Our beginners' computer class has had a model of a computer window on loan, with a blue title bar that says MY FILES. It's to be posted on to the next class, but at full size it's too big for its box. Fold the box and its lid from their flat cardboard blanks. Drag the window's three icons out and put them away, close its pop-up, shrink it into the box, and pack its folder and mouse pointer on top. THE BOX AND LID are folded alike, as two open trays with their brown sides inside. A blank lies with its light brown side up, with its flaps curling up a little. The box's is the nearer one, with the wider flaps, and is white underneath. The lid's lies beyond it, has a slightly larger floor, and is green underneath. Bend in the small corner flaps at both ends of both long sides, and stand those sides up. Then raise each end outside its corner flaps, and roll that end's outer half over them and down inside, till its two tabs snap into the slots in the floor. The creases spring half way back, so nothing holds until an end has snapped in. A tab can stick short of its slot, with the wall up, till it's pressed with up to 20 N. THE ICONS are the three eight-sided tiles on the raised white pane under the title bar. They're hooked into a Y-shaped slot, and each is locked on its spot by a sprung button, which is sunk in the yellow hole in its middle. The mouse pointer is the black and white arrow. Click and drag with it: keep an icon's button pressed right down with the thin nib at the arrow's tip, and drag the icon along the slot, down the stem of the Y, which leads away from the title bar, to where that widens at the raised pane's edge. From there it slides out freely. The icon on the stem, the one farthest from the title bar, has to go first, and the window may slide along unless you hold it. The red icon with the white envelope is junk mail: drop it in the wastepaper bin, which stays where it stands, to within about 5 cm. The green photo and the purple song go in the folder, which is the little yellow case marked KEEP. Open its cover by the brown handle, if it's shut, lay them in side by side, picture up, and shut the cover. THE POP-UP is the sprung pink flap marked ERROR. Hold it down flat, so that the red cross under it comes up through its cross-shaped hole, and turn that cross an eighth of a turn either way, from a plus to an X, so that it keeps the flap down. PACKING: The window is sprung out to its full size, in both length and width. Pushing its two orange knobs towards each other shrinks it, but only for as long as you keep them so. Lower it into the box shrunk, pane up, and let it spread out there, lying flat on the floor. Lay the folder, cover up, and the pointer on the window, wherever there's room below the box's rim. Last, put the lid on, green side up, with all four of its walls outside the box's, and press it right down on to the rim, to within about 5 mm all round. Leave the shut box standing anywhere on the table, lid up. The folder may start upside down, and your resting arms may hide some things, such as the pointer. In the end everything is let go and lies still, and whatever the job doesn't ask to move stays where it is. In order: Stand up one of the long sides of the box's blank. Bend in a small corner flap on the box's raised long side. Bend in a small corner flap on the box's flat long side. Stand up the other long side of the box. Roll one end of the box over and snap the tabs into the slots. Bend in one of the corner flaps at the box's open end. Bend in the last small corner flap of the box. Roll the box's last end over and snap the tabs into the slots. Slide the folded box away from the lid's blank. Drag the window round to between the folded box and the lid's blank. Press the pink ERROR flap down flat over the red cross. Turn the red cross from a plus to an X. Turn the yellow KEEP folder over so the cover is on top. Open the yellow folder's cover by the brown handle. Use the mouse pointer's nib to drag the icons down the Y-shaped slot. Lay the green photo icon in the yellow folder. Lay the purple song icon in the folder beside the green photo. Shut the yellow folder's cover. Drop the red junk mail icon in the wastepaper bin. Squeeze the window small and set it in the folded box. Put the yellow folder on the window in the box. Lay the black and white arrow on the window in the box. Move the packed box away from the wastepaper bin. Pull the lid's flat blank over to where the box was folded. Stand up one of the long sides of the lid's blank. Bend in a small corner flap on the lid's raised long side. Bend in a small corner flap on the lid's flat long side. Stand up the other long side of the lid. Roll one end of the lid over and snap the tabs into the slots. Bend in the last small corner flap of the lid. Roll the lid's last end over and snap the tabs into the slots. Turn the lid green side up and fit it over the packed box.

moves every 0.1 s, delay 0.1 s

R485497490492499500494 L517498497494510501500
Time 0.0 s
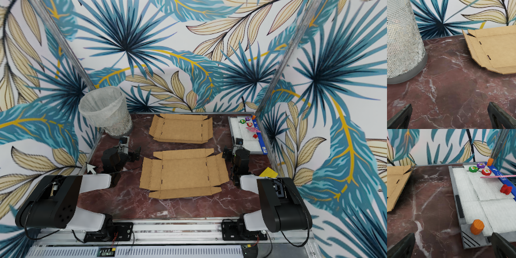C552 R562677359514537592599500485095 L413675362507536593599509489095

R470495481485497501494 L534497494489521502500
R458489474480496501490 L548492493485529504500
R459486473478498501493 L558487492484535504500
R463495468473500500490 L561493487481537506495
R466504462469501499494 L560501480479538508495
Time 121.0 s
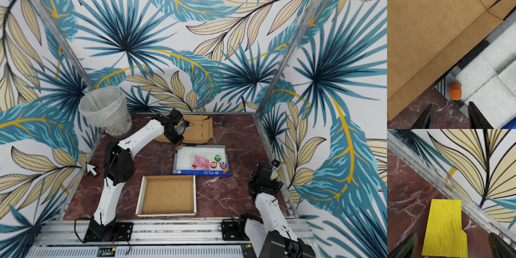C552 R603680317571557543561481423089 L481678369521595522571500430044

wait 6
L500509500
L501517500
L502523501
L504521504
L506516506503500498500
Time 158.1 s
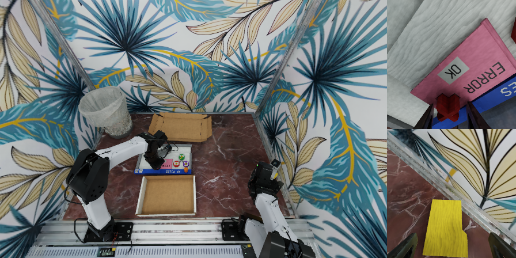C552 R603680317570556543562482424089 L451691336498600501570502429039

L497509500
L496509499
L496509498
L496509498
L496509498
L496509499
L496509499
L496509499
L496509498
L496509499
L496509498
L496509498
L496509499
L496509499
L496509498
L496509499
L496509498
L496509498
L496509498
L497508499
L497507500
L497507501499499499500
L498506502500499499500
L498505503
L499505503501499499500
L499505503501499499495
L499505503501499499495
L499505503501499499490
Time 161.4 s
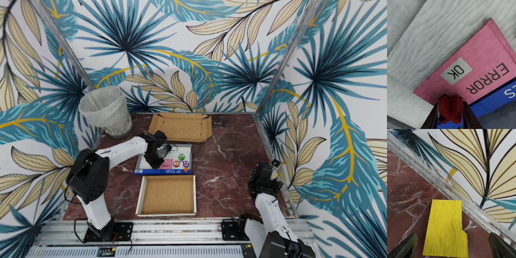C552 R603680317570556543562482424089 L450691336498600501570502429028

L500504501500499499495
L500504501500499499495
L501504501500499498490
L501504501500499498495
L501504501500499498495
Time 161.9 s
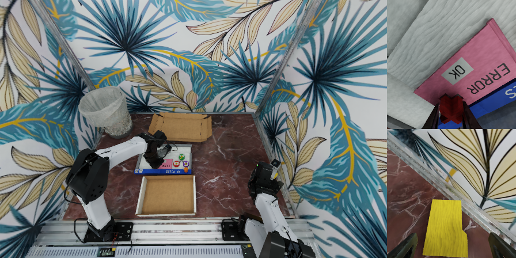C552 R603680317570556543562482424089 L450691336498600502571503429025

L501504501500499499495
L501504501500499499505
L501504501
L501504501
L501504501
L500504501
L500504501
L500504501
L501504501
L501504501500507499500
L501504501500516499500
L501504501500523499500
L501504501499527499500
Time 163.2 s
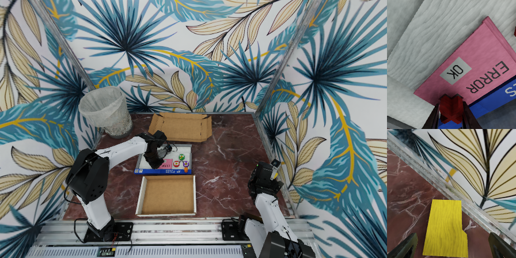C552 R603680317570556543562482424089 L450691336498600502566503425025

L501504500499530499500
L501504500499531499500
L501504500499532499500
L501504500499532499500
L501504499499531499500
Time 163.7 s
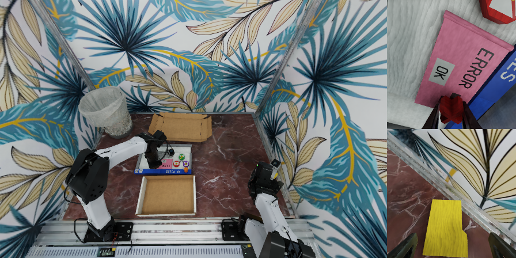C552 R603680317570556543562482424089 L450691336499600502537502407025

L502504499499531499500
L501504499499531499500
L501504499499531499500
L501504498499523499500
L501504498498515499500
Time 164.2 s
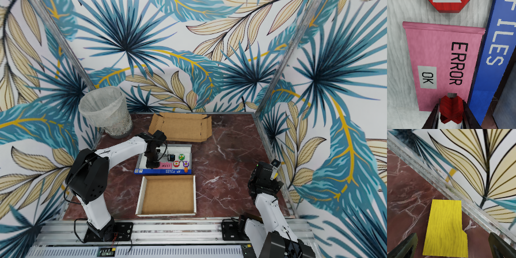C552 R603680317570556543562482424089 L450691336499600502503502400025

L501504498498509499500
L501504498498507499500
L501504498498507499500
L500504498498507499500
L501504498498506499500
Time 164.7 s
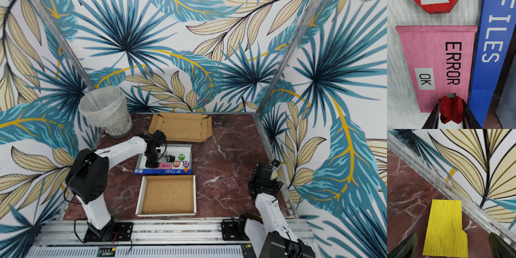C552 R603680317570556543562482424089 L450691336500600502498502400025

L501504498498506499500
L501504498498506499500
L501504498498506499514
L500504498498506499505
L501504499499504499500
L501504499499502499495
L501504498
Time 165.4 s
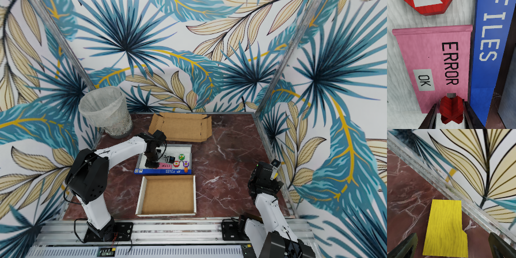C552 R603680317570556543562482424089 L450691336500600503493503400031

L500504497
L500504497
L500504497498500499512
L500504497498500499512
L500504497498500499507
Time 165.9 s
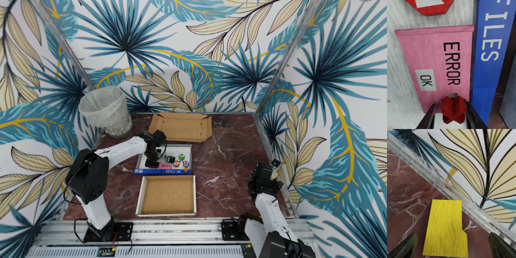C552 R603680317570556543562482424089 L450691337500600504492504400038

L500505494496500499500
L500505494496500499500
L500505494496500499500
L500497494496500499500
L500490493496500499500
L500483493496500499500
L500476493496500499500
L501470495497500499500
L502466496
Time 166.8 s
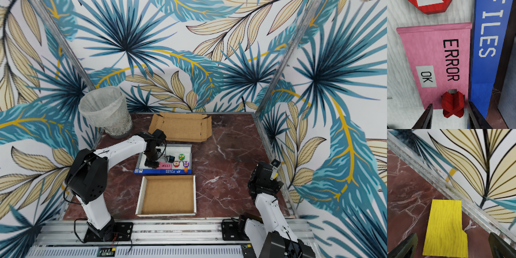C552 R603680317570556543562482424089 L449689337499600502492502400041

L502464496
L501463495
L501462494
L501460494
L500467493500500497500
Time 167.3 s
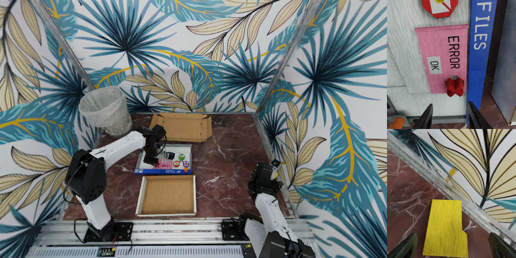C552 R603680317570556543562482424089 L450682338498600501492501400041

L501474493500500497500
L500480493
L501483495
L502483496500499497500
L503483497501499497500
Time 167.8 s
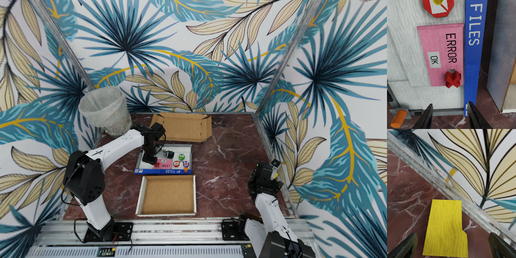C552 R603680317570556543562482424089 L449678337498600501492500400041

L503483497501499496500
L503483497501499496500
L503483497501499496500
L503483497501499496500
L503483497501499496500
L503483497501499496500
L503485498501499497500
L502489499
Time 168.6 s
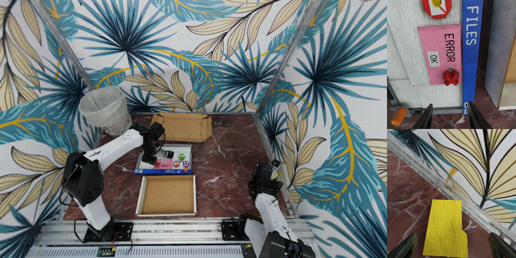C552 R603680317570556543562482424089 L450676336500600501492501400041

L501496499
hold
hold
hold
hold
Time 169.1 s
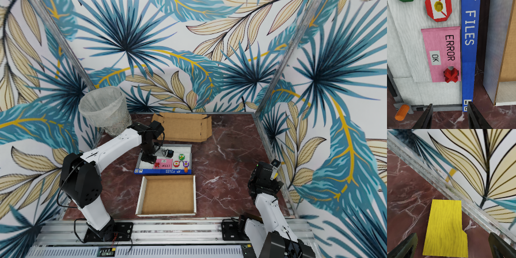C552 R603680317570556543562482424089 L450674336501600502492502400041

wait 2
R500508500500501500500
R500515500
R501522499499502500500
R500523498500503499500
R501515500502503499500
R501509501504503498500
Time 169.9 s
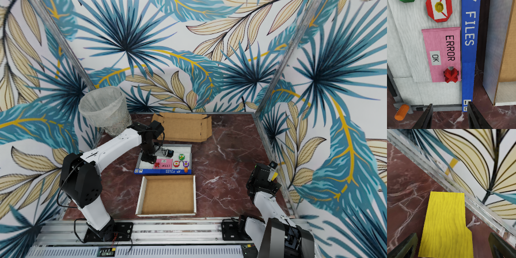C552 R603687316570559540562479424089 L450674336501600502492502400041

R502506502505503499500
R501508501504502499500
R500507500502502499500
R500507499
R500507499
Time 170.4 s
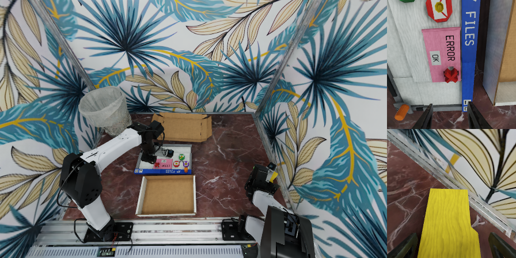C552 R603690317571558541561480423089 L450674336501600502493502400041

R500510498
R500508497
R500504498
hold
hold
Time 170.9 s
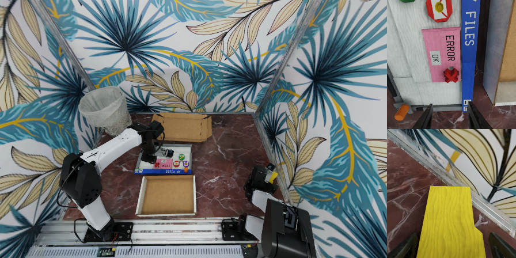C552 R603692317571557541560480423089 L450674336501600502493502400041

R500502498
R499503497
R499503498
R499502498
R499502498
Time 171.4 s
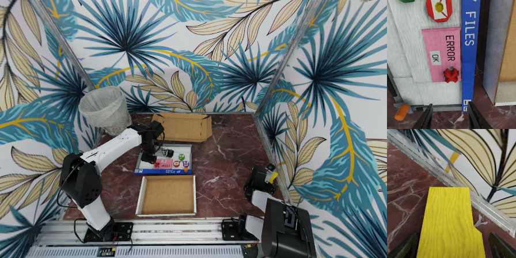C552 R603692317572556541559481422089 L450674336501600502493502400041

R499502498
R499502498
R499502499
R499502499
R499502499
R500502498500500500494 L482496498500485497500
R500502499500500501494 L464490496500470494500
R500502499500500501488 L448486493501457492500
R500501500500500500488 L441479493504450491500
R500501500500500500488 L446477493506449491500
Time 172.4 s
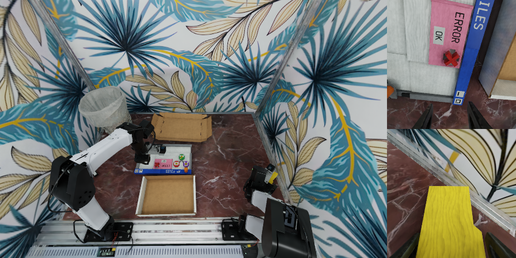C552 R603693316572556541559481422078 L439672335504600501521500402041

R500501499500500500488 L449480493506449491500
R500501499500500501488 L449482493507449491500
R500501499500500501488 L448484493507449492500
R500501499499500501494 L448486494509449493500
R500501499500500501494 L448489496510449494500
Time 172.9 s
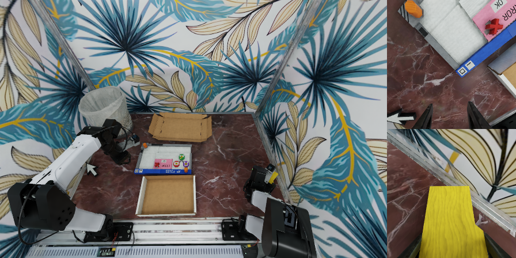C552 R603693317572556541559481422068 L416665333509599513577501437041

R500489499500500501494 L446497496511449495500
R500477499500500501504 L444502498512449496500
R496467502498498502500 L443505499513449498505
R494460508498495503500 L442504501515449500505
R479462514491486509500 L439503502515449504500
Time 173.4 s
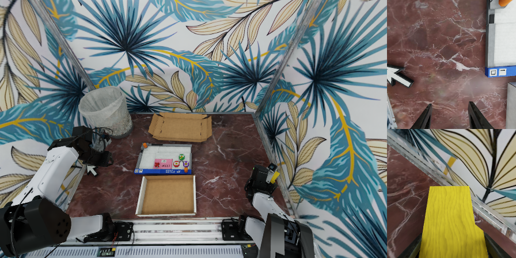C552 R603686316572556541559481422068 L393665330501597525600499498045

R464469516484478514500 L435502502515448507500
R453473517479471518500 L432501502515447509500
R448476515476468520500 L430501500514446510500
R455489507473467519500 L440505500512454511500
R460501503471466517500 L450512500510463510500
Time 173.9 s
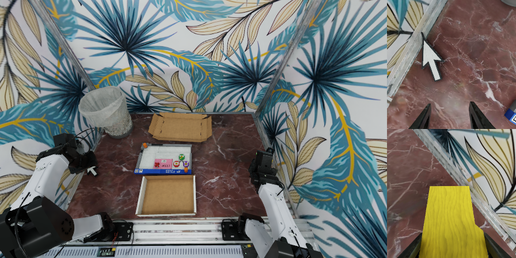C552 R592671325551571549580483442068 L371668329479593531581499558046

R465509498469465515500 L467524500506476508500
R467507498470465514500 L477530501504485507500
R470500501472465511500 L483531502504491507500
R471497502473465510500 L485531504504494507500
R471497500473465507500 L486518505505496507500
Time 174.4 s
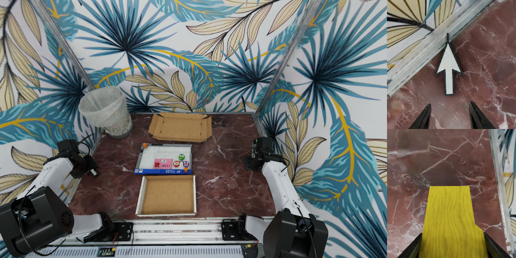C552 R582672329522592532597483483068 L363679328470592526566500575046

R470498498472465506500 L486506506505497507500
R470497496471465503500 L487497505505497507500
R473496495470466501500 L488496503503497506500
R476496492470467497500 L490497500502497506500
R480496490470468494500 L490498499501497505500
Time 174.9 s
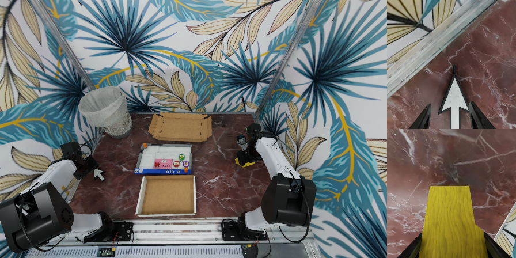C552 R573672334512599507595486528068 L362683329468590529565499576046

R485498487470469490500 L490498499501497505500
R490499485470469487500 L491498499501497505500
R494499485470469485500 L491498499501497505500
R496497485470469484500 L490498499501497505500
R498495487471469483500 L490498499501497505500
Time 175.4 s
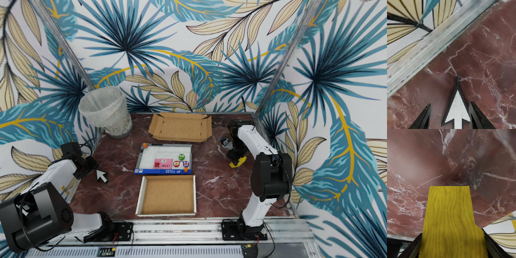C552 R566675337529595485575487565068 L362683329468590529565499576046

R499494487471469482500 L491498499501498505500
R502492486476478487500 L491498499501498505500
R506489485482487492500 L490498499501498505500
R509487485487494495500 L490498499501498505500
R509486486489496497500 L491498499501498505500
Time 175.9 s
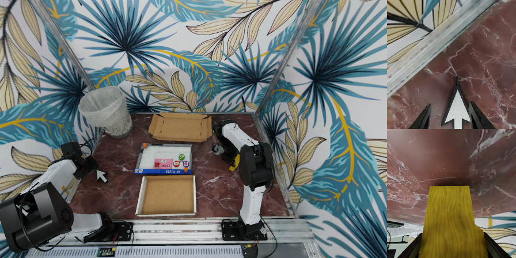C552 R562677338548585479551492585068 L362683329468590529565499576046

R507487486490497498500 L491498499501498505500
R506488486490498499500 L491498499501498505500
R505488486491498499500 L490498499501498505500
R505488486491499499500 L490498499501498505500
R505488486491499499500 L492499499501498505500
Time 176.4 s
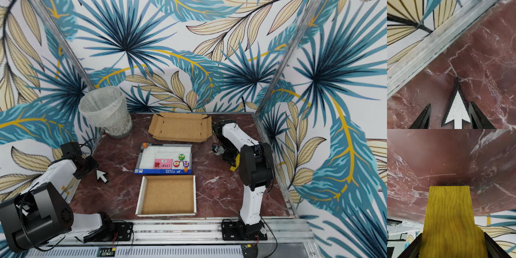C552 R563676338549584479550492586068 L362683329468590529564499576046

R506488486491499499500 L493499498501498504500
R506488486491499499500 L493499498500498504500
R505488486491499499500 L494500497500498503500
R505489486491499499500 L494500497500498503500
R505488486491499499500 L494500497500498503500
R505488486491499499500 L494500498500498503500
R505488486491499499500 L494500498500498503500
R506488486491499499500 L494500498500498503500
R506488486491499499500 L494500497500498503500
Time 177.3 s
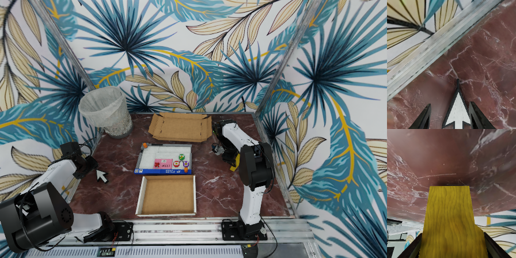C552 R563676338549584479550493586068 L361683329467590529564499577046

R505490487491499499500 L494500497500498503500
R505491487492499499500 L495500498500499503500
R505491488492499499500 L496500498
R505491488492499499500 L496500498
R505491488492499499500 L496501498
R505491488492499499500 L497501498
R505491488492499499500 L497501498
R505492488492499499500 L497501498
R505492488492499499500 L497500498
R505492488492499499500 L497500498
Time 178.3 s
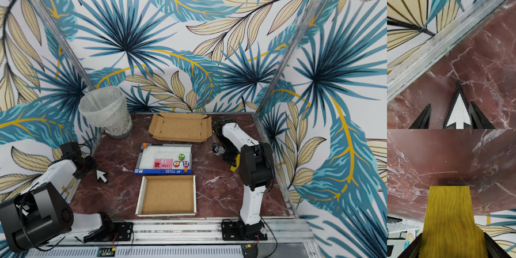C552 R563676337550584478549494587068 L361682329465589529564500577046

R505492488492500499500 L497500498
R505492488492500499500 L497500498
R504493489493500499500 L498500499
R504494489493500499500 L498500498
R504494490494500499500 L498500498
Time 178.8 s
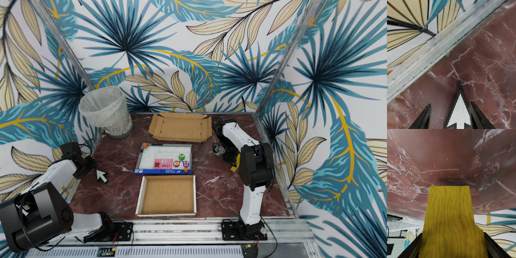C552 R563675337550584477549495587068 L360683329465589529564500577046

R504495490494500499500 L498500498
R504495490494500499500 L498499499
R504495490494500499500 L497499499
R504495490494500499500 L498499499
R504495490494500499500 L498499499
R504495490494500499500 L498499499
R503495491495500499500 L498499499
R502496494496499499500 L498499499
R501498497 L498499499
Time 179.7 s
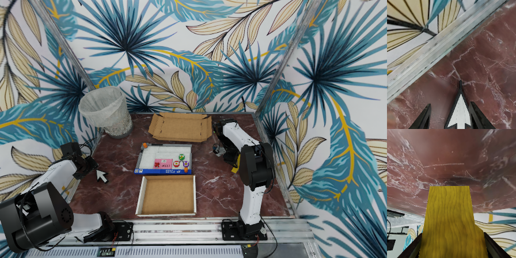C552 R564674335550582474549497587068 L360683329465589528563500577046

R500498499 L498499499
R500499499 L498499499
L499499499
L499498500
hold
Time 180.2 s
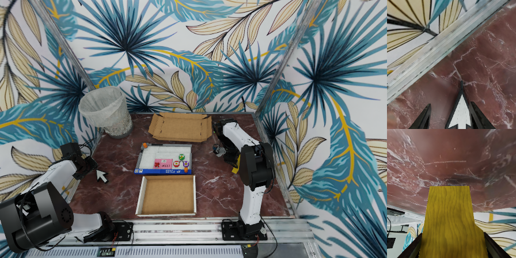C552 R564674335551582473549498587068 L360683329464589528563501578046

L500498501
R500504499500500500500 L500498501
R499508499501500500500 L500498501
R499511499502501500500 L500498501
R499513499 L500498501
R499513500 L500498501
R499513501 L500498501
R499514500 L500498501
R499513500 L500498501
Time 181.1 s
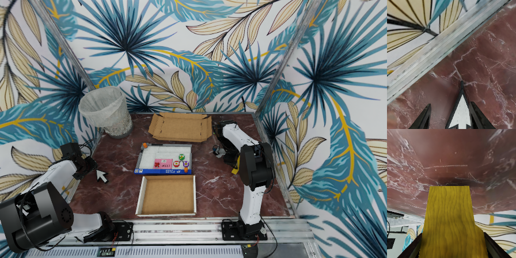C552 R564676334551582474549498587068 L360683329464589528563501578046

R499510500 L500498501
R499508500 L500498501
R499507500
R499507499
R499507499
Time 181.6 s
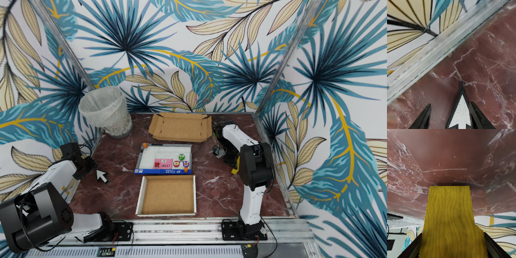C552 R564677335551582474549497587068 L360683329464589528563501578046

R499507499
R499507499
R499507499
R499507499
R499506499
R500504499
R500503500
hold
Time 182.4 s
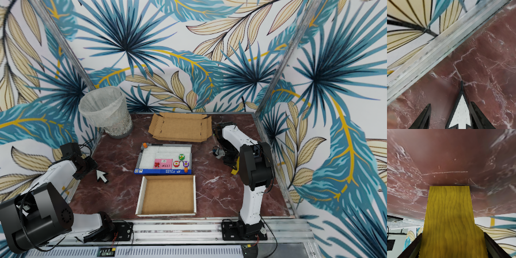C552 R564679334551582474549497587068 L360683329464589528563501578046

hold
hold
hold
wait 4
R500500499500500500514
R500500499500500500506
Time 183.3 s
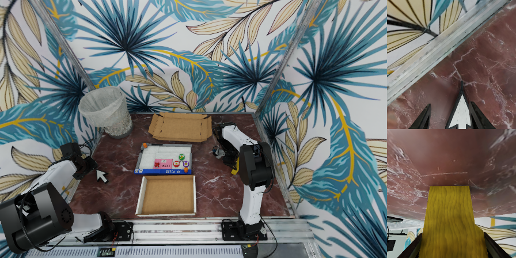C552 R564679334551582474550497587070 L360683329464589528563501578046

hold
hold
hold
hold
hold
R500499501501500501516
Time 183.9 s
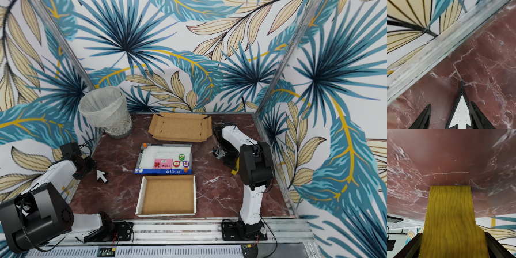C552 R564679334551582474550497587074 L360683329464589528563501578046

R500499501501500501516
R499499501501500501509
R499499501
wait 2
R498490502503499504500
R498481502505499507500
R498476502510499517500
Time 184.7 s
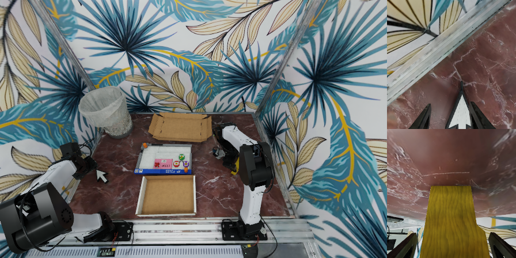C552 R564679334551582474549497587089 L360683329464589528563501578046

R499472502516499526500
R499475502521499535500
R495481504523497541500
R490486508525495544500
R487488513527493546500
